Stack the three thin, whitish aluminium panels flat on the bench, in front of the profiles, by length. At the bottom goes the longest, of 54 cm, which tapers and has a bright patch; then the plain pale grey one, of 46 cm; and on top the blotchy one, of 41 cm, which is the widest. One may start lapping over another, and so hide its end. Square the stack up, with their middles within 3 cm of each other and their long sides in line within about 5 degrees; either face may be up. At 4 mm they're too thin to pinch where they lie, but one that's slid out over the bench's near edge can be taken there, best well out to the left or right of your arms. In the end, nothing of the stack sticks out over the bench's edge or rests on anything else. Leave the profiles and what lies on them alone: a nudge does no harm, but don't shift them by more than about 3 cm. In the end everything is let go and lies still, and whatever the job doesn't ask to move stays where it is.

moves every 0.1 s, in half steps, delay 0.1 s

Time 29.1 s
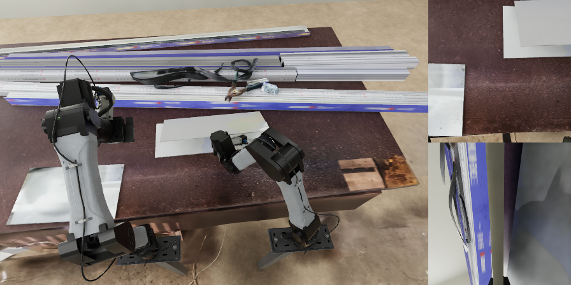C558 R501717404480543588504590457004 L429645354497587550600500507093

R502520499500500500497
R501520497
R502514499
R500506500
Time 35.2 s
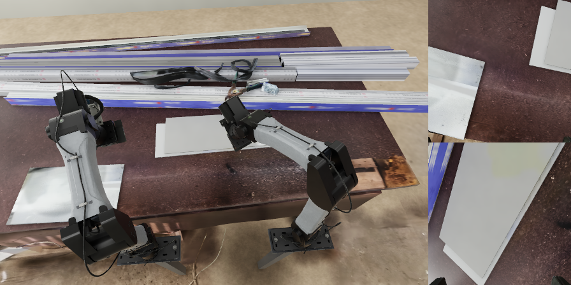C558 R520686382489586550550549428076 L412661359484588544594500535093

R564488473499462472500 L436568501488460500500
R566490474499460472500 L433568500490458499500
R560494475498464475500 L438564500490462499500
R560490475497462473500 L435566499488460500500
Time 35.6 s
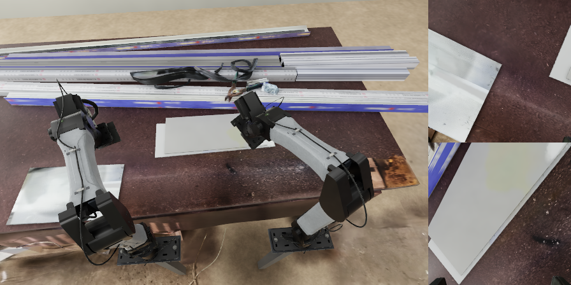C558 R531679380490585551564545438076 L402671361477590537586501551093

R561492473496460472500 L433566500488458500500
R554492477497462476500 L438562497490460499500
R556484480499462477500 L437564495490460499500
R558482479498460475500 L436566496491458501500
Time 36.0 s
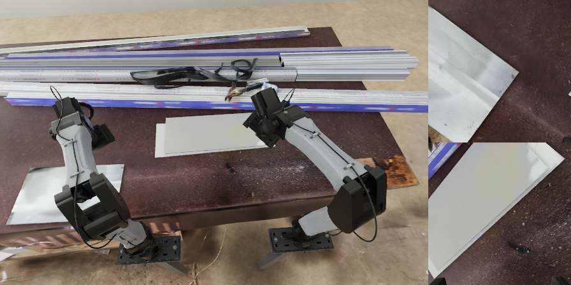C558 R541674376493587549577536448076 L393679363471591530576503565093

R551482484499462477500 L440562496491460501500
R551474486502460477500 L439564494488460500500
R553468487502458477500 L433564496489458502500
R548468490501462480500 L435554499492460503500
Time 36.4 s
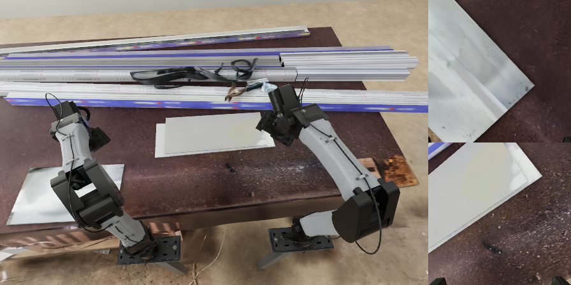C558 R552670372495588548588526460076 L384691363468593519563506578093

R548466490503460479500 L431546504494458506500
R553466490503458479500 L424538511497458507500
R548470490501460480500 L428534510498460508500
R548466490503458479500 L426542507497460507500
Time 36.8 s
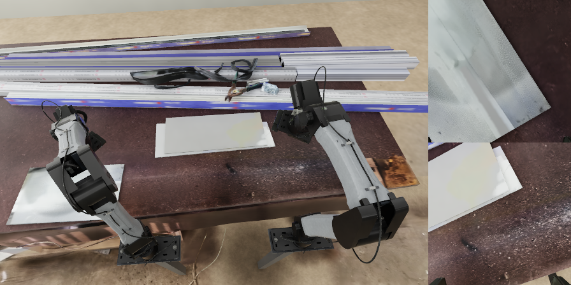C558 R563663370497587549595518473076 L375700364466594508547509588093

R550466489500456478500 L424544508495458508500
R548468490501460480500 L427540509495460508500
R551466494504458481500 L428544506495460508500
R553466490501456480500 L427546504494458506500
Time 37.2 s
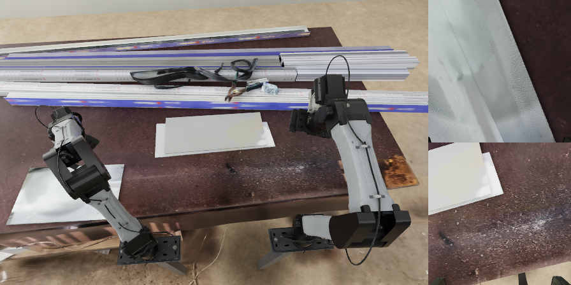C558 R574656367499587549599508487076 L366708367465594500531512594093

R551466491501458480500 L429546500494460506500
R524480501501466487500 L430552498493460507500
R503500508498474494500 L428552499492460505500
R492512510494482499500 L427550502493460507500
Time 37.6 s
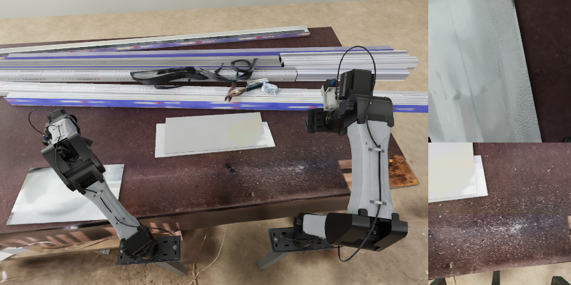C558 R581650365500586551600499501076 L356717369466594490514515598093

R494514509496490500500 L429558500494462506500
R495514510497492502500 L437558498494464506500
R495516510495494503500 L444554498494468506500
R497516509495496503500 L459536495495476508500
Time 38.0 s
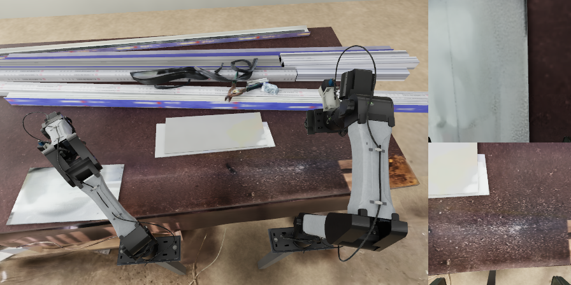C558 R580650365498586550600499505076 L347727370468593482497518598093

R498512508 L472532494495484508500
R498506504 L482530490497490507500
L484534489496492505500
L487538487495494503500
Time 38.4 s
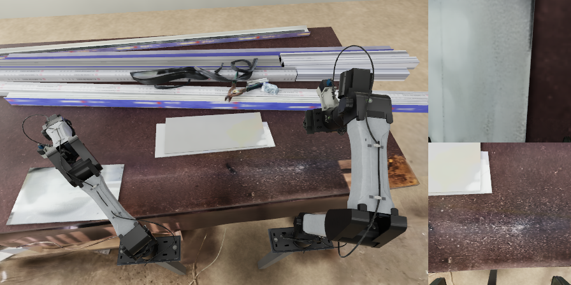C558 R580652366497587549600500506076 L345730371468593482492517598093

L490538485494494502500
L490534485495496503500
L490530485495496503500
L494534483492496503500
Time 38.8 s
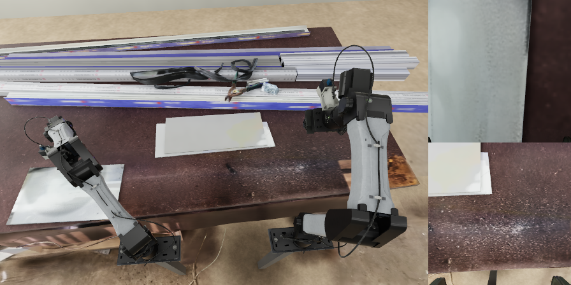C558 R580651366497587549600500506076 L344733372467593482492516598093

L496538479491496501500
L498540478491496501500
L498536478490496499500
L498528478490496499500
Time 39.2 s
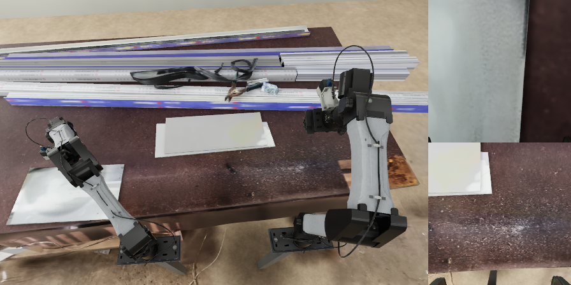C558 R580652366497587549600500506076 L344736372467593482491516598093

L497524481493496500500
L495518482494496502500
L495514482494496502500
L496514483494496502500
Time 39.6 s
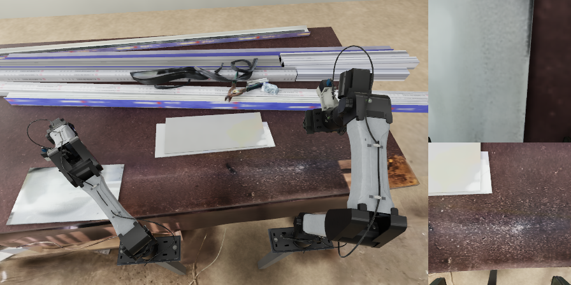C558 R580652366497587549600500506076 L344737371467592481491517598093

L499514487496496500500
L502512492
L502508496
hold
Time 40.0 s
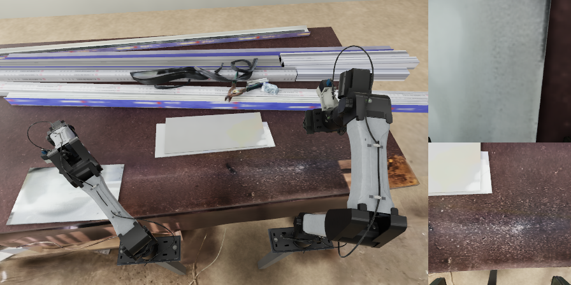C558 R580652366497587549600500506076 L343739369467592478489519597093

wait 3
L501500490
L501500480
L504500469
L503500460497502495500
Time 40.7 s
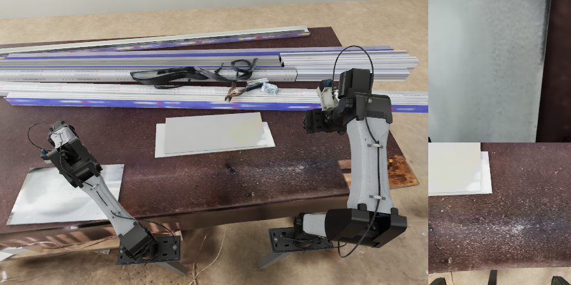C558 R580652366497587549600500506076 L343739369465591480488517598092

L502498456496502493500
L502498456496502493500
L505498456497504495500
L506498458497504495500
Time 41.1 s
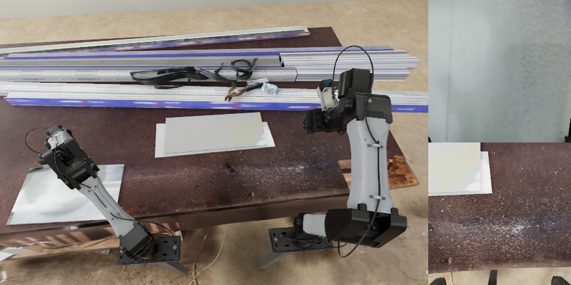C558 R580652366497587549600500506076 L342739363465591479487517598092

L507496452496504493500
L506494451496504493500
L507494452496504493500
L507494460497506495500
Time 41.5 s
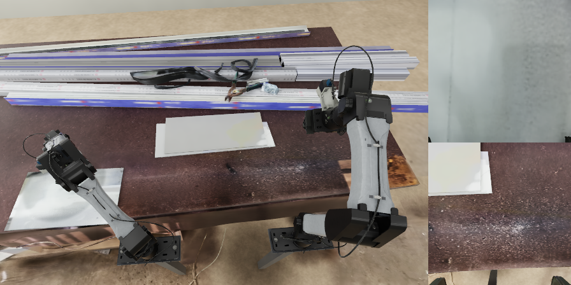C558 R580652366497587549600500506076 L343739357466591478487518597092

L507492467497506495500
L506492477497506495500
L506492477497504495500
L506492477497504495500
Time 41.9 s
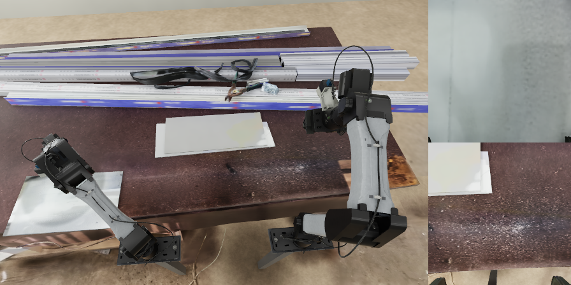C558 R580652366497587549600500506076 L343739354466591478487518597092

L506492472497504495500
L504490473498504497500
L505492478
L504492483
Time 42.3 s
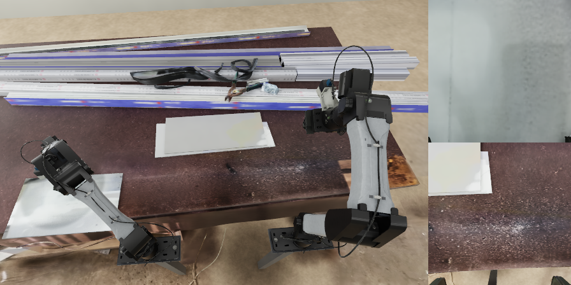C558 R580652366497587549600500506076 L343739351466591478487519597092

L502492489
L503492491
L503492491
L503492491
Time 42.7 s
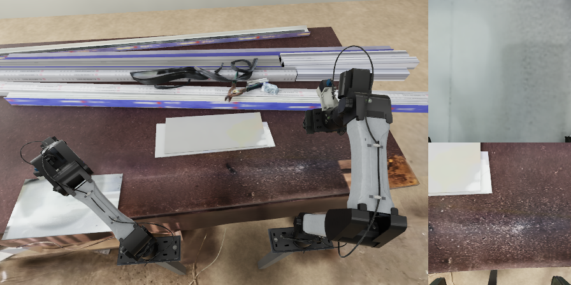C558 R580652366497587549600500506076 L343739351466591478488519597092

L503492493
L501492497
L501492502
L501492502
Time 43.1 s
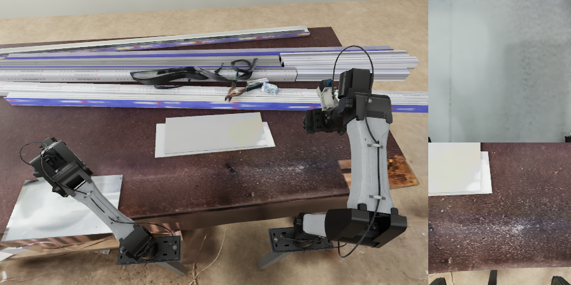C558 R580652366497587549600500506076 L343738350466591478489520597092

L499492503
L500492504
L499492506
L499492506
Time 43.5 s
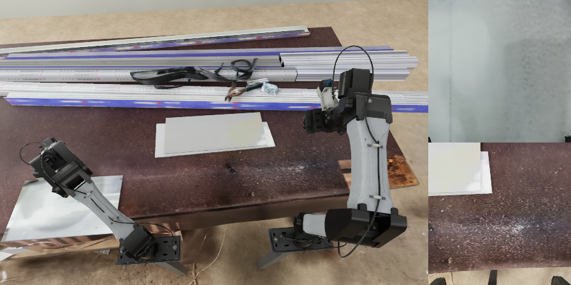C558 R580652366497587549600500506076 L344738349467592477489520597092

L499494506
L497494507
L497494507
L496490527
L496488545
L489464557
L486452564506500506500
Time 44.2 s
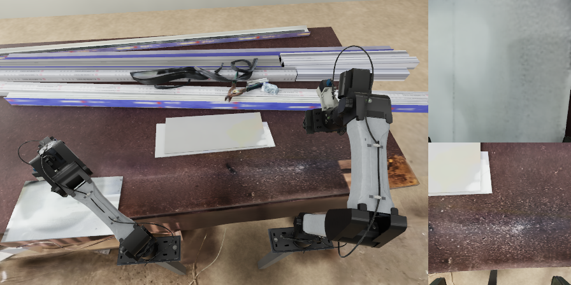C558 R580652366497587549600500506076 L343734351468592477489521597092

L497440543507500503500
L497430521510500501500
L499438484521500499494
L493436467533502500494
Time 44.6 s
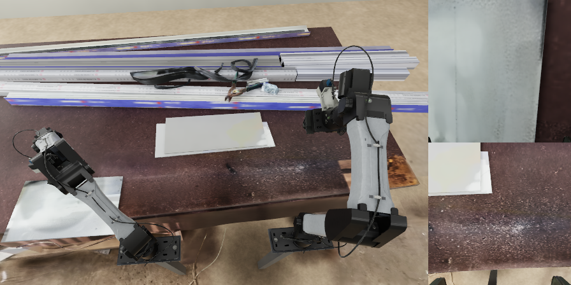C558 R580652366497587549600500506076 L345726353471593479491519598090

L493452452534504497500
L498476437532506491494
L508494438533510488495
L514498451530512488500
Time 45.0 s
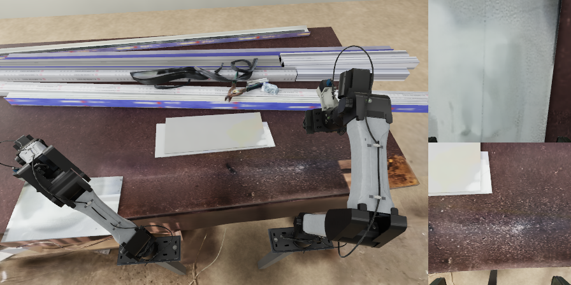C558 R580652366497587549600500506076 L345719341472596495489502599082

L509488451534514490495
L507484452538514492495
L506486458533514493500
L504486455535514492495
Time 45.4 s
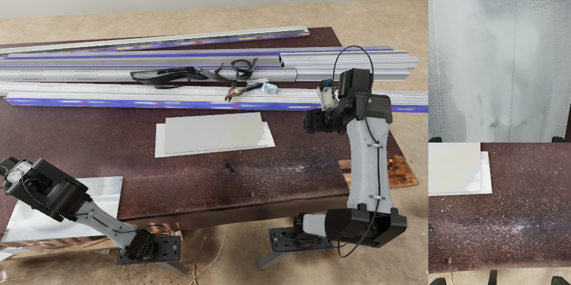C558 R580652366497587549600500506076 L346717328478597510490487599077

L506486453538516492495
L505486459536514493500
L502482456538514497495
L507480455540516496495
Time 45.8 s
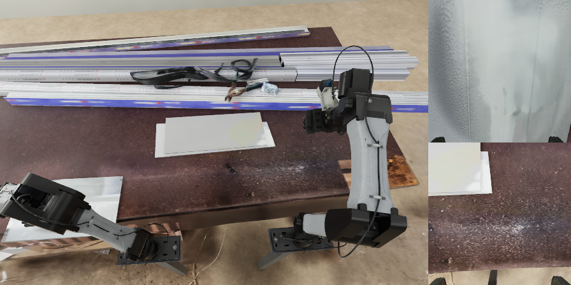C558 R580652366497587549600500506076 L347715318483595526491472596071

L509484459537516495500
L507482455538516497494
L506482458538516497494
L500482460537516498500
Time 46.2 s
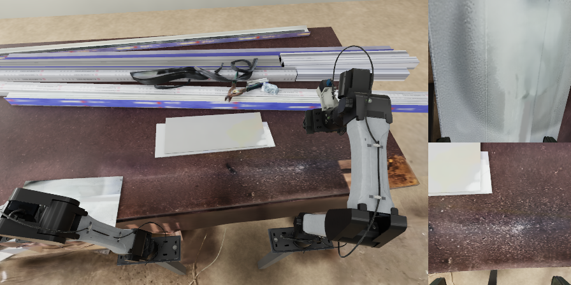C558 R580652366497587549600500506076 L350713306490590542490457590063

L485484481527514504500
L476490489524514508495
L482494488522512505495
L484498482523508502500
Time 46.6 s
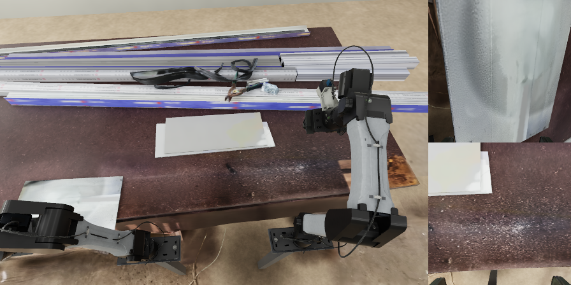C558 R580652366497587549600500506076 L351710300493585552493447585058

L481500481518506503500
L481500489517506504500
L480500491515506505500
L480502491514506503500
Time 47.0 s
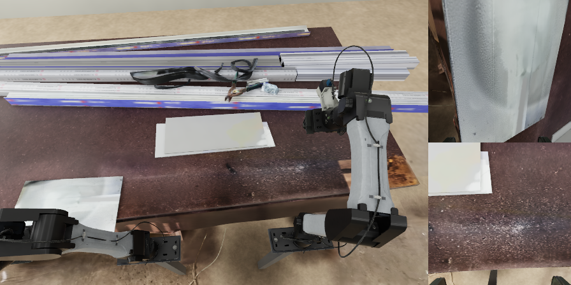C558 R580652366497587549600500506076 L352709297494582557493442581058

L479502490514504503500
L479502490514504503500
L481504493511504502500
L480506499509504503500
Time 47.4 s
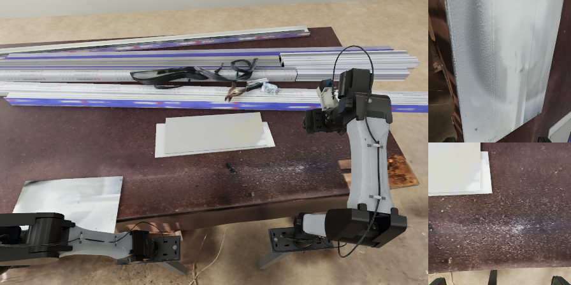C558 R580652366497587549600500506076 L352708294495579561494439579058

L479506504507502503500
L479506504507502503500
L481506503507502503500
L481508503507502503500
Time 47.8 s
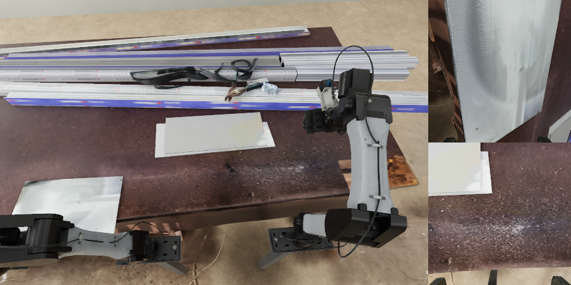C558 R580652366497587549600500506076 L351708294495579562495438579058

L488508503
L491504501
L493498500
L494498499
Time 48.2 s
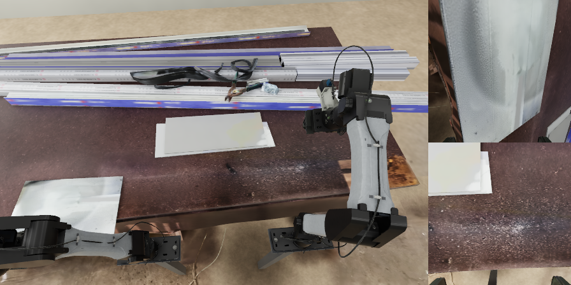C558 R580652366497587549600500506076 L350709294495577563496436577058

hold
hold
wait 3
L502526499514500500500
L502552499531500499500
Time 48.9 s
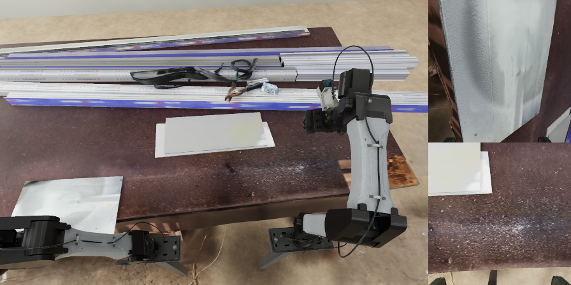C558 R580652366497587549600500506076 L349709294495576565496435576058

L503572498543500501500
L505576504548502505500
L505572511550504508500
L500572514550504511500
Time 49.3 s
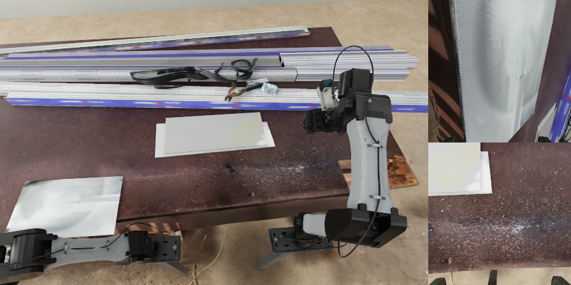C558 R580652366497587549600500506076 L350724293497560580492420560058

L494544513537502514500
L492540517531500515500
L489542524531500515500
L493534519524500511500
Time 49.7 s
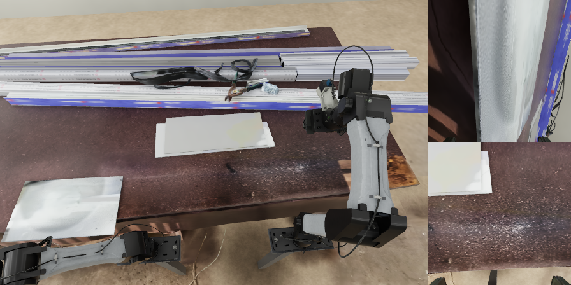C558 R580652366497587549600500506076 L349734294495544590496410544058

L500524538518500505500
L495506555510500505500
L494500573507500503500
L508498590507502493500
